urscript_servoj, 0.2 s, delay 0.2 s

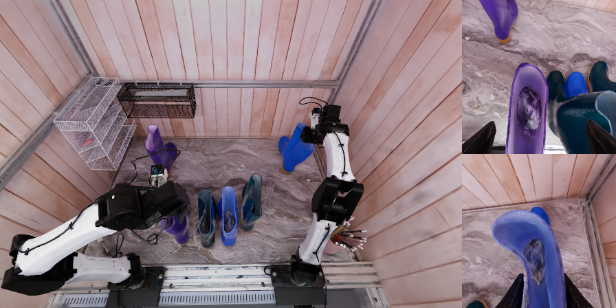R joints -14 113 115 -54 -12 -5, 507 -403 261, 65 5 -76, -5 -99 -11, 34. L joints -67 69 87 -87 -34 -67, 176 145 312, 63 -4 -78, 8 -99 11, 93. Camera -125 -46 900, 64 -1 -77, -1 -100 0
servoj([-0.2486, 1.9701, 2.0068, -0.9365, -0.2135, -0.0876]) # right
rq_move(162) # right
servoj([-1.1648, 1.2103, 1.5159, -1.5240, -0.5903, -1.1636]) # left
rq_move(3) # left

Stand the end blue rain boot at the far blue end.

servoj([-0.2471, 1.9742, 2.0002, -0.9245, -0.2060, -0.0918]) # right
rq_move(255) # right
servoj([-1.1744, 1.2242, 1.5005, -1.5307, -0.6186, -1.1633]) # left
rq_move(0) # left
